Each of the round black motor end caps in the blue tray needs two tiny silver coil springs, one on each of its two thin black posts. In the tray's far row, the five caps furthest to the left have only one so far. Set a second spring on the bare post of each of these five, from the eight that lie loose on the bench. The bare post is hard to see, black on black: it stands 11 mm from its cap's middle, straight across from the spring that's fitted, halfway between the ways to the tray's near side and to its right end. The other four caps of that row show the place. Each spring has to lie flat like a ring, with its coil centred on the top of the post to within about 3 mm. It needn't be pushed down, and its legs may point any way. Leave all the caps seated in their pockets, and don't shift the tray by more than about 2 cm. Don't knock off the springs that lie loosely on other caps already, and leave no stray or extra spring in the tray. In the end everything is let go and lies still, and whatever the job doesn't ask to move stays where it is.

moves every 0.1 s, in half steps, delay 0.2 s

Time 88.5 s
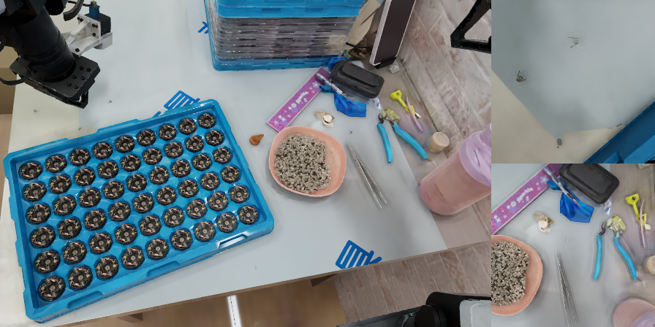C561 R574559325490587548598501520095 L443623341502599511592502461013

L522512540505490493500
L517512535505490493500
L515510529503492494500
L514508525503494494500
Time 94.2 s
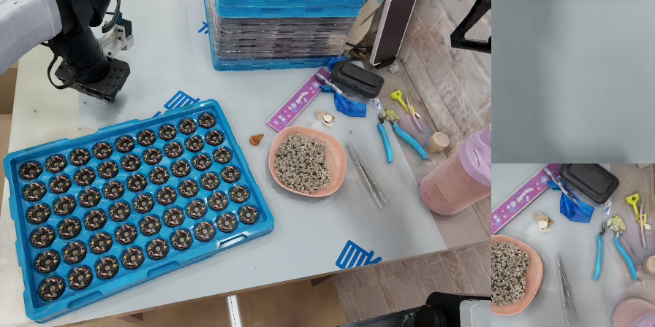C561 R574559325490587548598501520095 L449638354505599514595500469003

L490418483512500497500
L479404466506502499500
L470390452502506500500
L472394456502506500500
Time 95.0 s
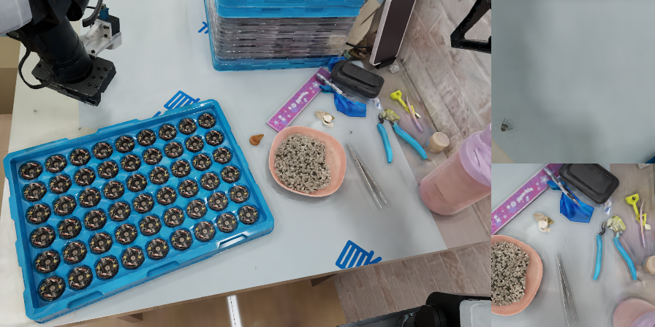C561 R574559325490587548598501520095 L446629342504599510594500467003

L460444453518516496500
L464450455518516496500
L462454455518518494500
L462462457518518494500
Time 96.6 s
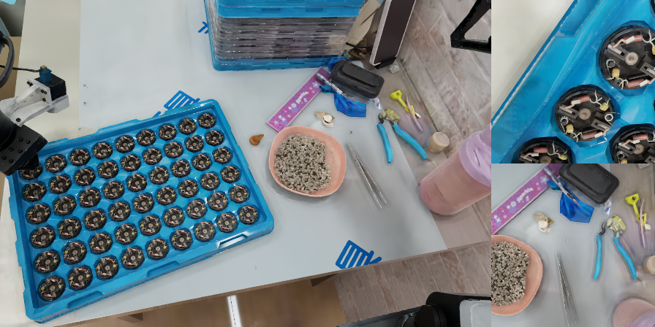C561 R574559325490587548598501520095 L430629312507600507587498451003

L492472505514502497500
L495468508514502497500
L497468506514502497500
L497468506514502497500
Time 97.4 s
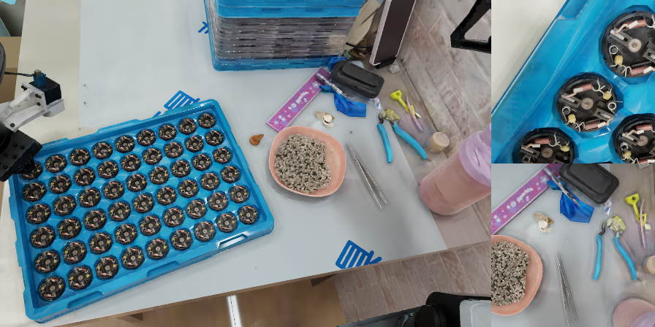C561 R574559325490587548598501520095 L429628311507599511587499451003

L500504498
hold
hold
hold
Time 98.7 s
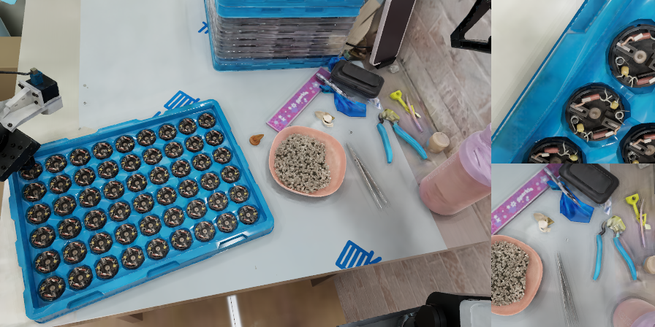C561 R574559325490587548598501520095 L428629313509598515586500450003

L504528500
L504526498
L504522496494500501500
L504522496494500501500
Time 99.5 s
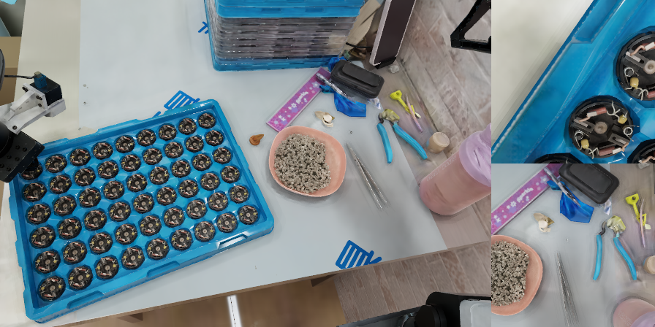C561 R574559325490587548598501520095 L428632313509598515586500450003

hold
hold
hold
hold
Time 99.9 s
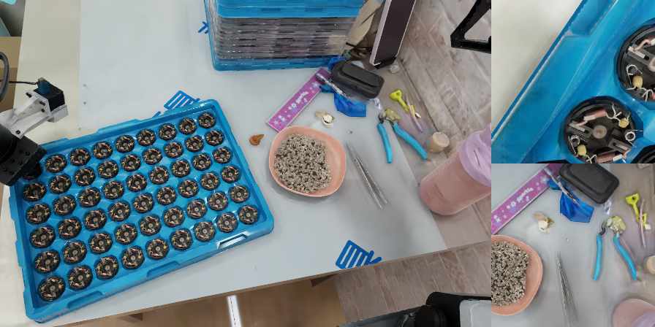C561 R574559325490587548598501520095 L428634313509599513586499450003

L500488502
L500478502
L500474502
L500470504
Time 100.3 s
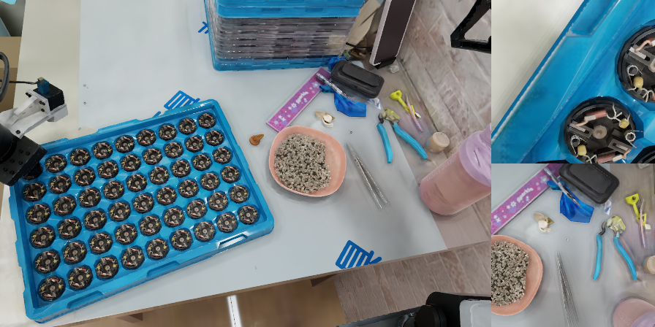C561 R574559325490587548598501520095 L428634313509599513587499451003

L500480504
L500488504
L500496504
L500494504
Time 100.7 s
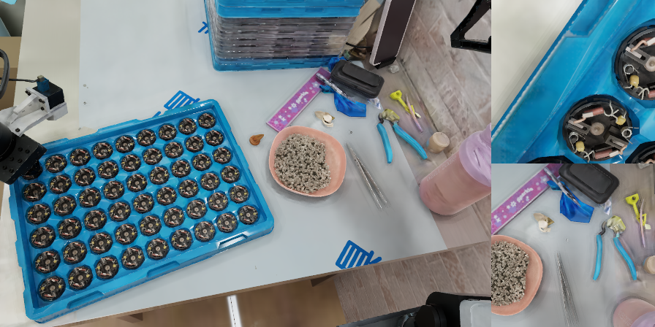C561 R574559325490587548598501520095 L429633313509599512587498451003

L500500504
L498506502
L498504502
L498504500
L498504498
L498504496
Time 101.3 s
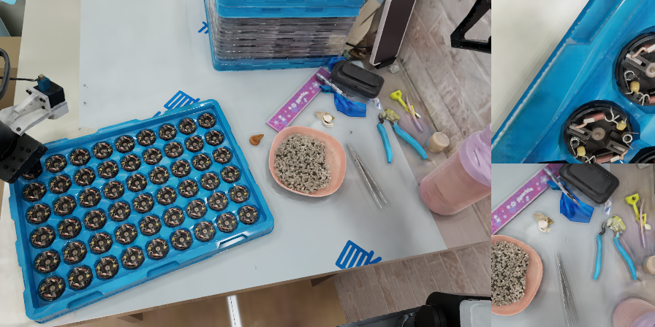C561 R574559325490587548598501520095 L429633313509599513587499451003

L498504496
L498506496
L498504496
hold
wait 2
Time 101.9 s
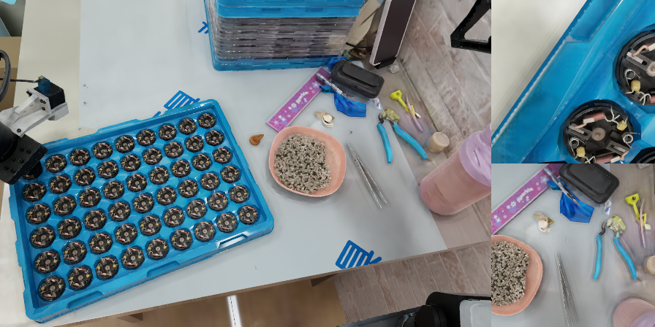C561 R574559325490587548598501520095 L429634313509599513587499451003

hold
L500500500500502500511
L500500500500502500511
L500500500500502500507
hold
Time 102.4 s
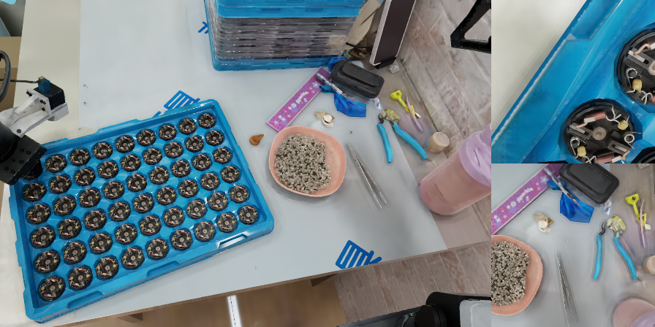C561 R574559325490587548598501520095 L429634313508599513587499451010

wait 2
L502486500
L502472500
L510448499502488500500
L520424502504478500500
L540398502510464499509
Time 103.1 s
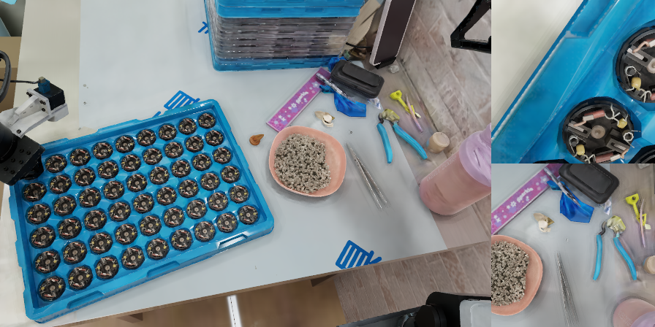C561 R574559325490587548598501520095 L429634312508599512587499451013

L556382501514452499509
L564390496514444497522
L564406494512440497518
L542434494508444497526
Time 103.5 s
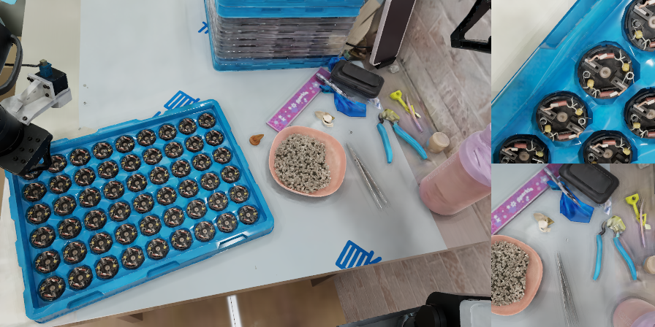C561 R574559325490587548598501520095 L436624312506599515592500462025

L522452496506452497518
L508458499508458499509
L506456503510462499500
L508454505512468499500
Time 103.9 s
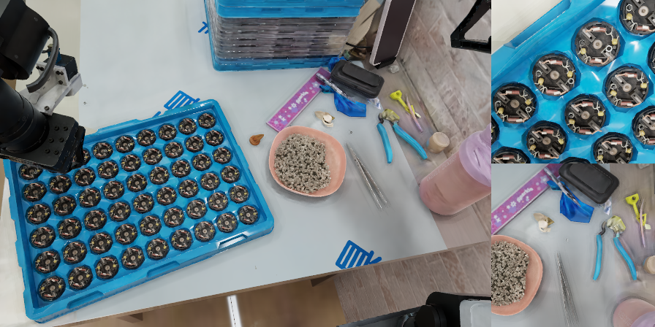C561 R574559325490587548598501520095 L444618311503599517598500482055

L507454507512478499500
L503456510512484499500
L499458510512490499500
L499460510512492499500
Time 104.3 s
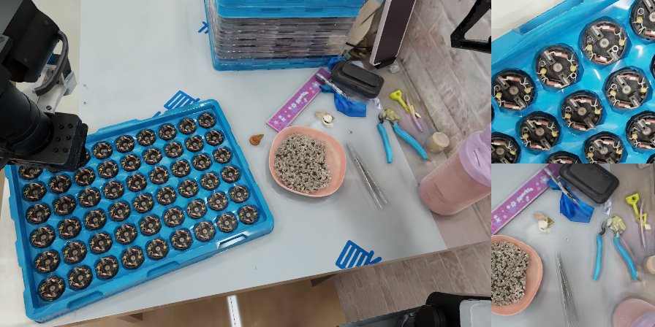C561 R574559325490587548598501520095 L445617310501599517600500494056

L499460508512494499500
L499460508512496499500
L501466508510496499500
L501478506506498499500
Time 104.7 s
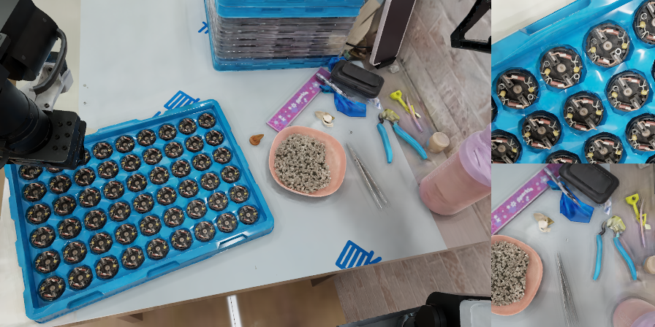C561 R574559325490587548598501520095 L445616310500598518600500497056

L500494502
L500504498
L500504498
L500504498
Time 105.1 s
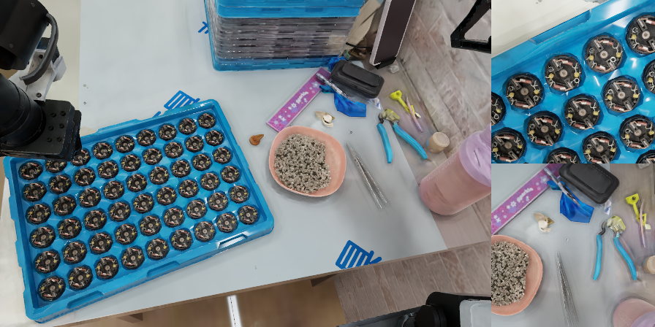C561 R574559325490587548598501520095 L445612311500597522600500499056

L500504498
L500504500
L500504500
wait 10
L507510507492514503479
L514516517486528503479
L523526530480542506467
L529534536478548506478
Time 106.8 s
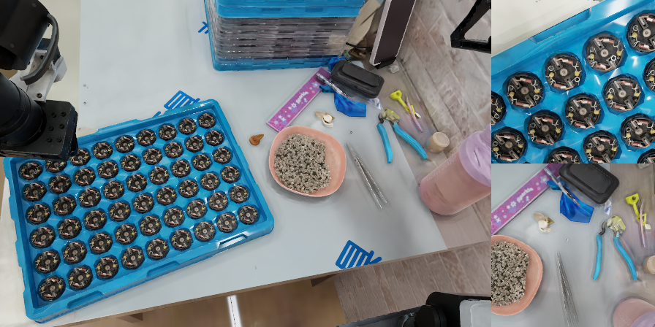C561 R574559325490587548598501520095 L445612312500598521600501496041

L531538533478550504489
L531540527478546504500
L528534518480540502500
L523530510482538502500
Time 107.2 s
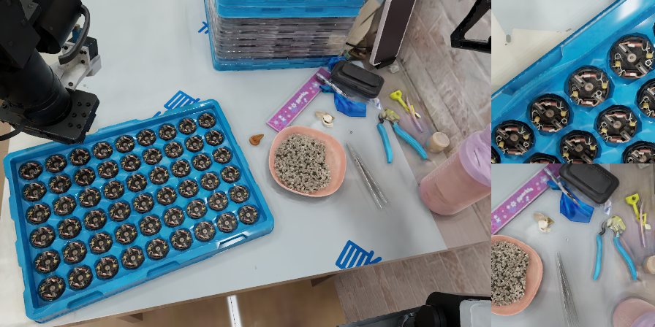C561 R574559325490587548598501520095 L448618320500599513597503476014

L518526504482534502500
L514524501484530501500
L514522499484526501500
L512518495486522499500
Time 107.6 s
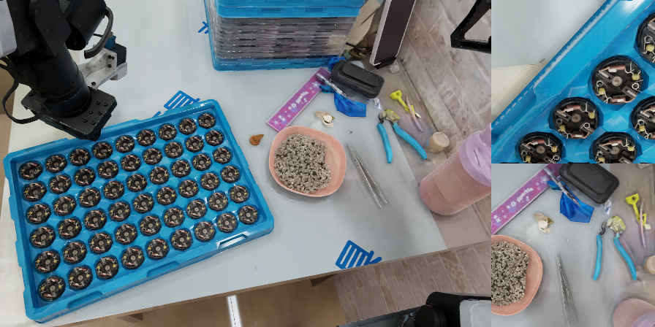C561 R574559325490587548598501520095 L451622324499600506592503460014

L511516493490514499500
L509518493492510499500
L509522493492506499500
L507522493492504499500
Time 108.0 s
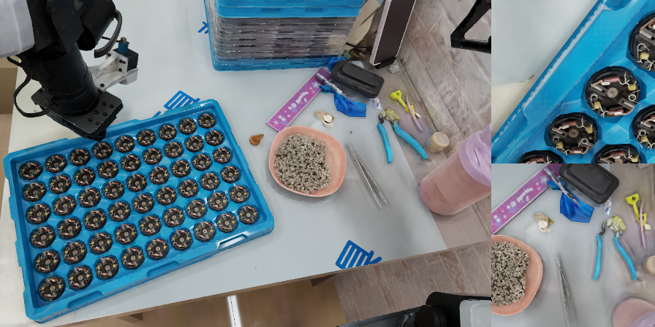C561 R574559325490587548598501520095 L452624325499600503588502453014

L508518495494504497500
L508510495496504496500
L508508495
L508508497
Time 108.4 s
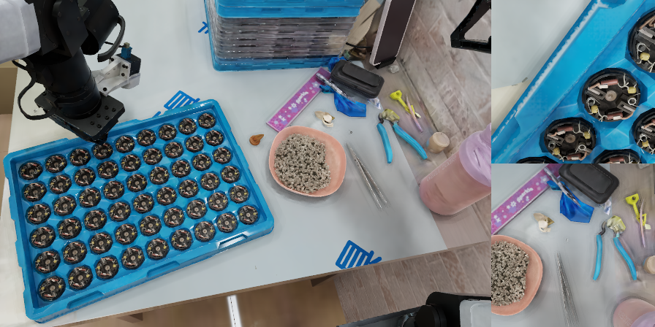C561 R574559325490587548598501520095 L452626325498600501587502451014

L506508495
L506508497
L504506498
L502506498
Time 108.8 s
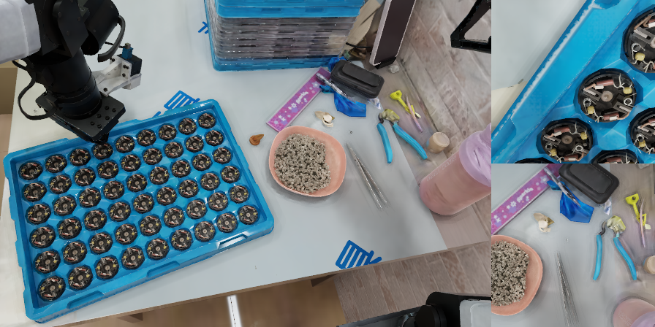C561 R574559325490587548598501520095 L453626324499600501587501451014

hold
hold
hold
L496508500
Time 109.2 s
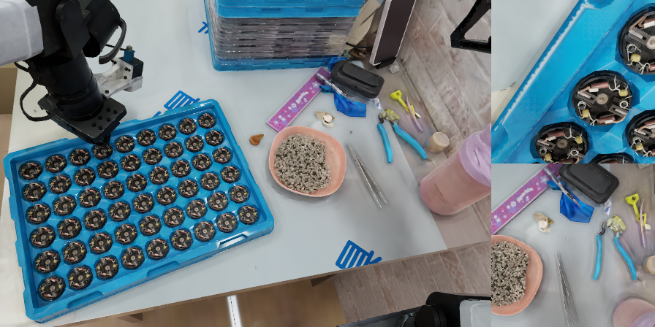C561 R574559325490587548598501520095 L453627324500600500587500450014

L492518501
L494526501
L494532497
L496530496
L496528498
L496524500
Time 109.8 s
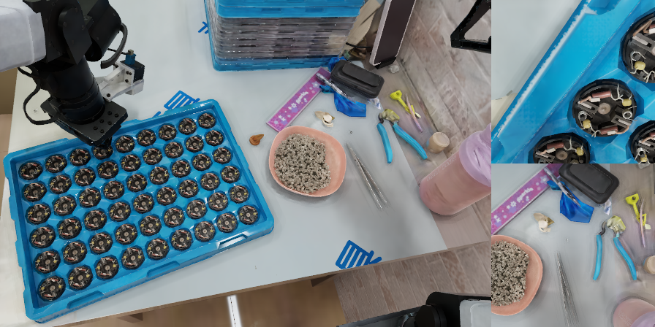C561 R574559325490587548598501520095 L453630324500600500586500450014

L496522498
L496522496
L496520496
L496518496
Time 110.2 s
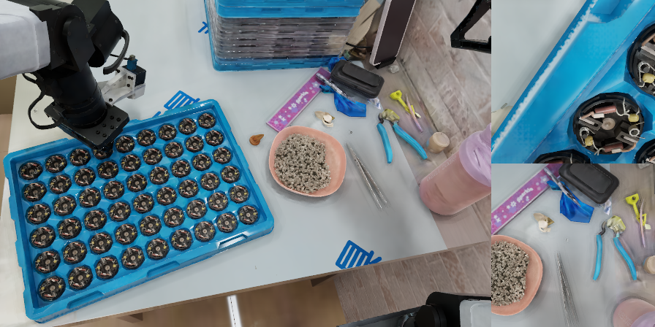C561 R574559325490587548598501520095 L453633325500600500586500450014

L496514496
L495512494
L495510494
L495510492
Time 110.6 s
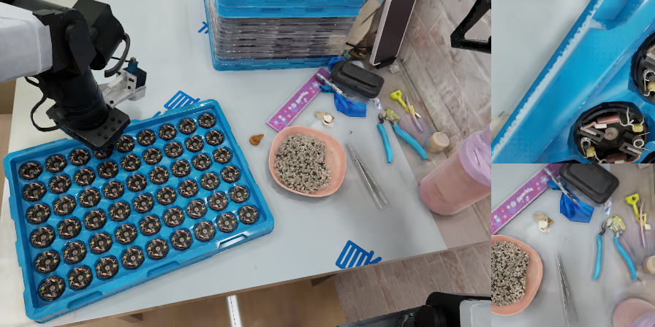C561 R574559325490587548598501520095 L454634325501600501586500449014

L495508494
L496504496
hold
hold
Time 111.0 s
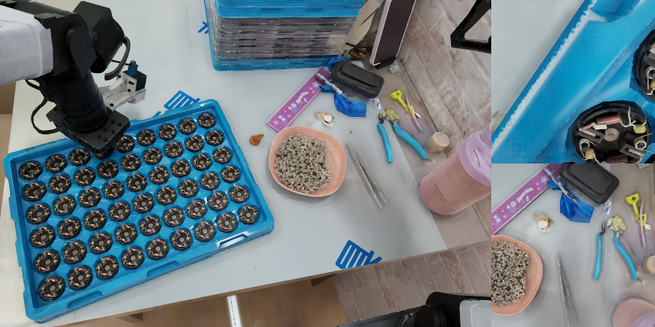C561 R574559325490587548598501520095 L453635324500600500586500449014

hold
L498502500500498500491
L498502498500498500491
hold
L502502496
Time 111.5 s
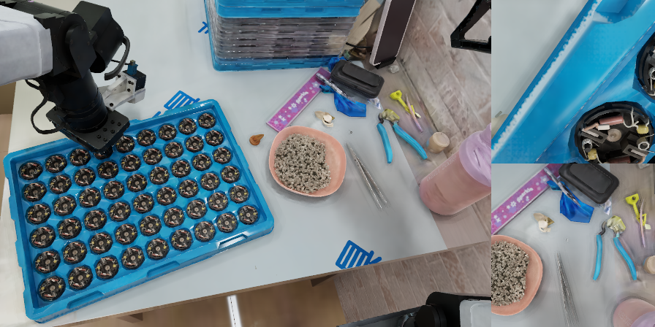C561 R574559325490587548598501520095 L453635324500600501586500450006

L502502496
L502502496
L502486496
L502472496
L504452496
L506432495
L510436501
L516448503
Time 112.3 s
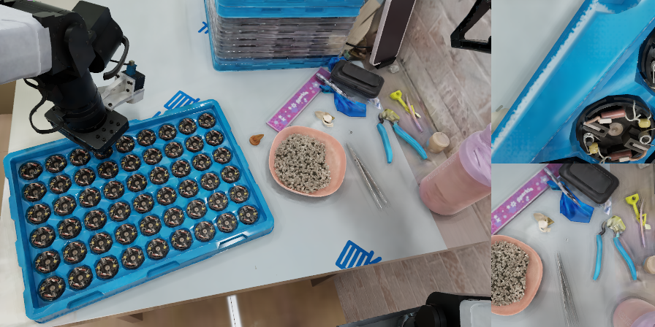C561 R574559325490587548598501520095 L453634324500600499586500450003

L512462499
L510468499
L510468503
L510468505
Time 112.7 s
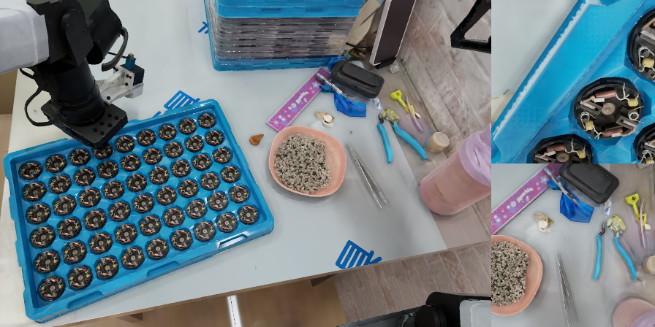C561 R574559325490587548598501520095 L453631324499600498586499450003

L510468505
L510468505
L510468505
L507472507
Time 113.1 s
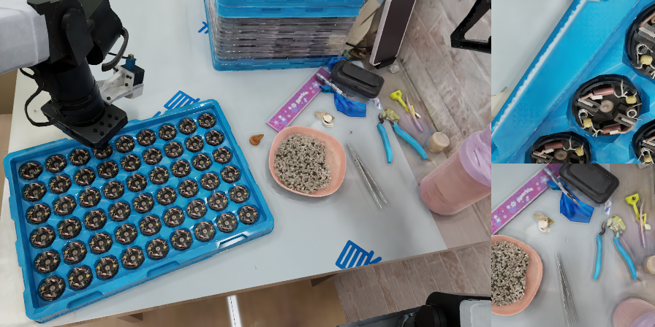C561 R574559325490587548598501520095 L453631323499600497586499450003

L503478506
L500484504
L500492502
hold
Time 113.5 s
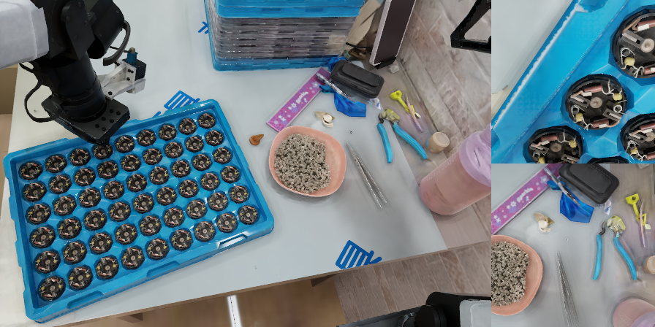C561 R574559325490587548598501520095 L454628324500600499587500450003

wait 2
L498514500
L498524500
L498528502
L498534500
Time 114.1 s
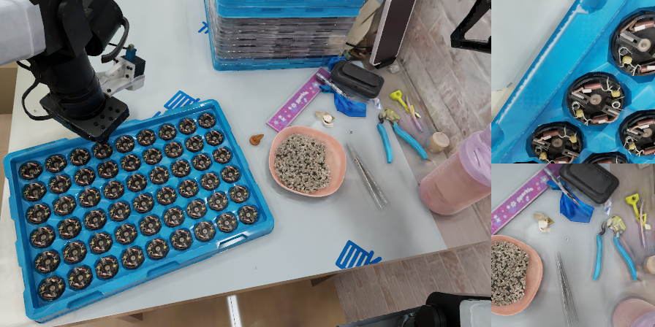C561 R574559325490587548598501520095 L454627324500600500587500450003

L498536500
L498540498
L498538498
L498540498
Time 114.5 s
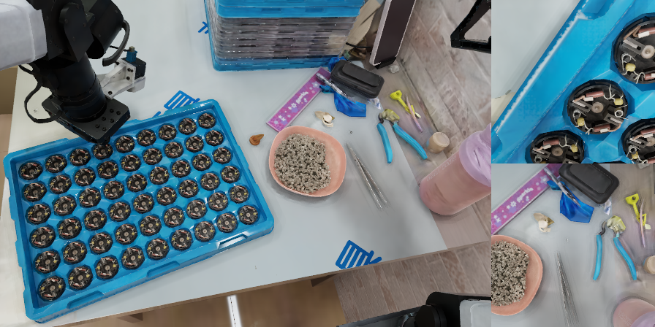C561 R574559325490587548598501520095 L454628325501600501587500450003

L498540498
L498538498
L498534496
L498532496
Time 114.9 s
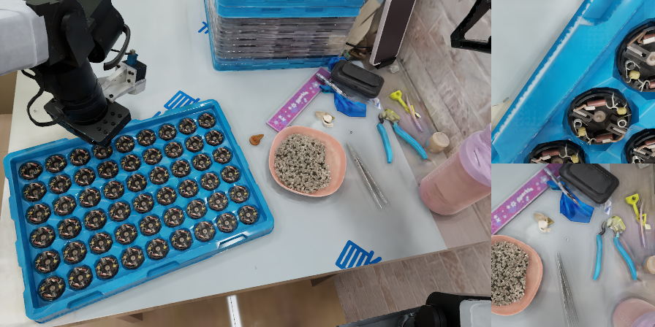C561 R574559325490587548598501520095 L454630325501600502587500450003

L497532494494500503500
L497532494494502503500
L497532494494500503500
L497532494494500503500
L497528494494500503500
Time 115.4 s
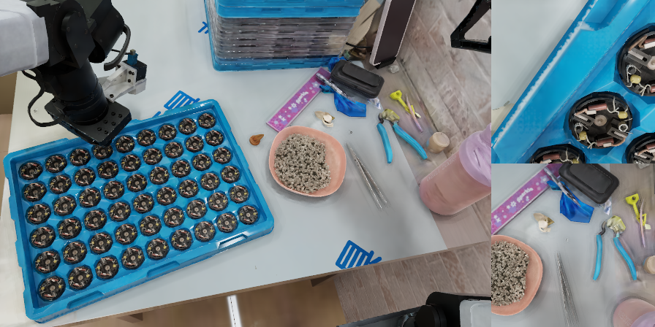C561 R574559325490587548598501520095 L455630325501600503587500450003

L497520494
L498508498
hold
hold
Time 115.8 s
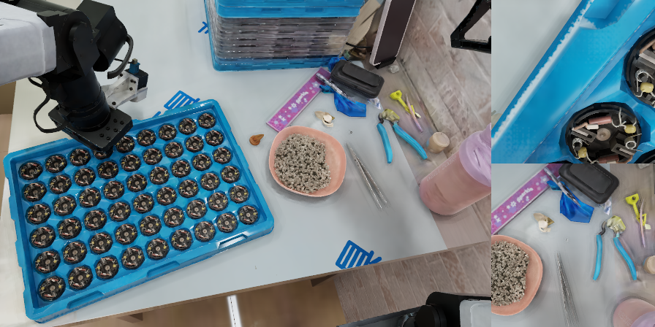C561 R574559325490587548598501520095 L454634324500600500587500450003

hold
L500498500500502500511
L500498500500500500511
L500498500500500500507
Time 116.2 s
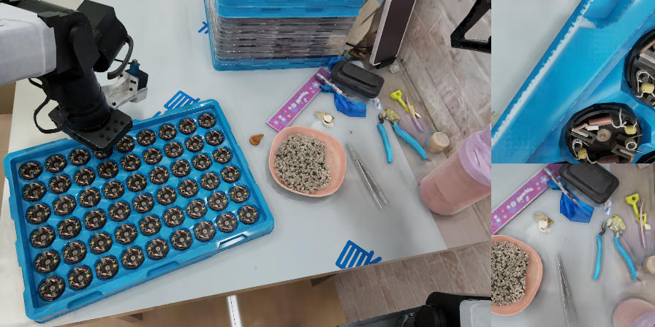C561 R574559325490587548598501520095 L454634324500600500587500450005

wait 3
L498488500
L498478500
L496460496502494500500
L493442495506488499500
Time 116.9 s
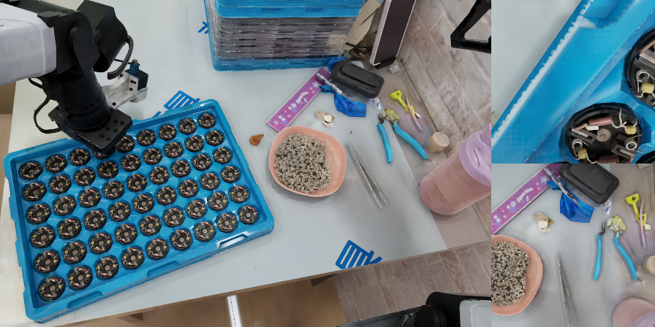C561 R574559325490587548598501520095 L454634324500600500587500450013

L487422485514476497500
L480400478520466494500
L473392464524458494515
L467400463528454494515
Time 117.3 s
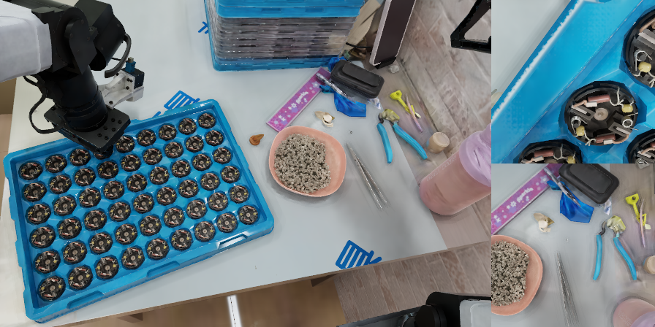C561 R574559325490587548598501520095 L454631322500600499589500455013

L463424463526452494522
L459440467526450494515
L468456483524456494522
L476464496524460496515
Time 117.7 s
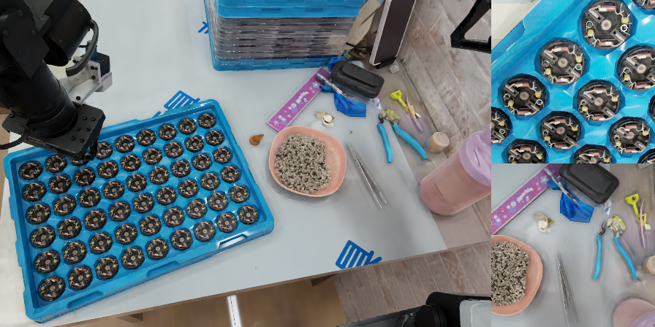C561 R574559325490587548598501520095 L450618313501600508596501473038

L482470504522464496508
L484474505520470496500
L487474507516480497500
L491474511514486499500
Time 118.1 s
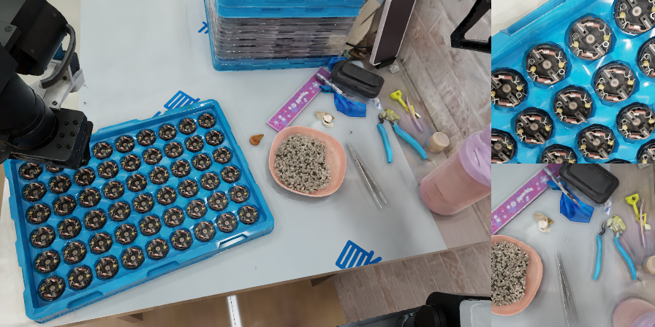C561 R574559325490587548598501520095 L447615310500599515600501490056

L491476513514492499500
L491478511512494499500
L491478509512494499500
L493480509510496499500
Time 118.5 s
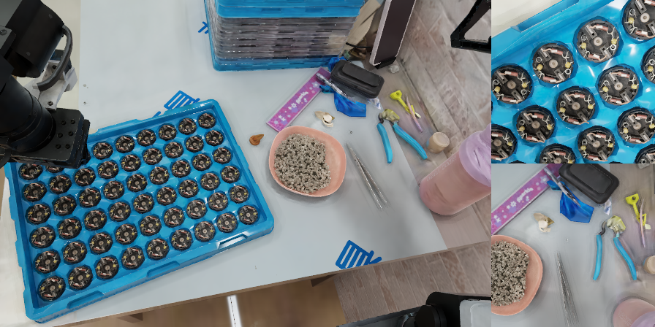C561 R574559325490587548598501520095 L446615310500599517600501496056

L494486505506498499500
L496496502
hold
hold
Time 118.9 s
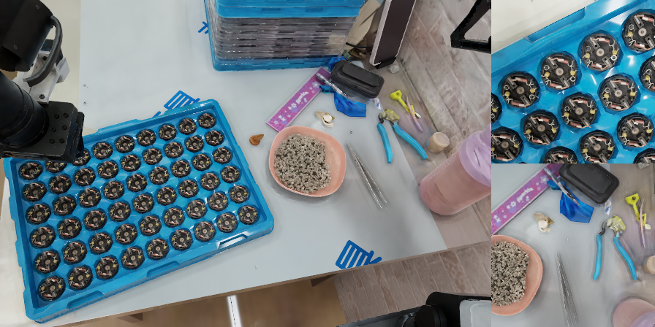C561 R574559325490587548598501520095 L446612311500598522600500498056

hold
hold
hold
hold
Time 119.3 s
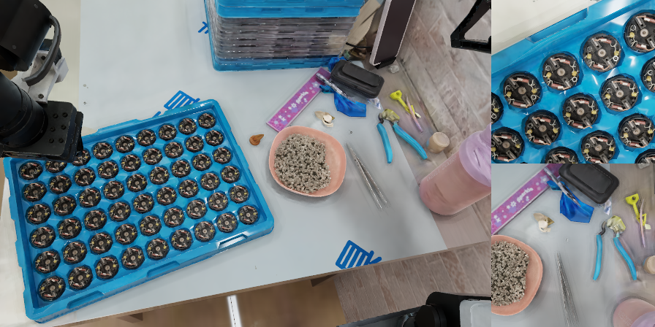C561 R574559325490587548598501520095 L445612311500598522600500498056

hold
hold
hold
hold
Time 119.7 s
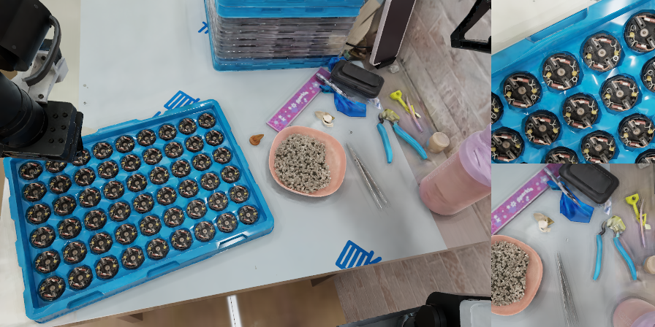C561 R574559325490587548598501520095 L445612311500598522600500498056

hold
hold
hold
hold
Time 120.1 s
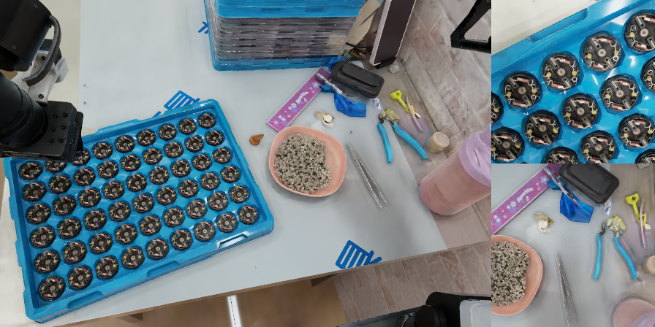C561 R574559325490587548598501520095 L445612311500598522600500498056

done
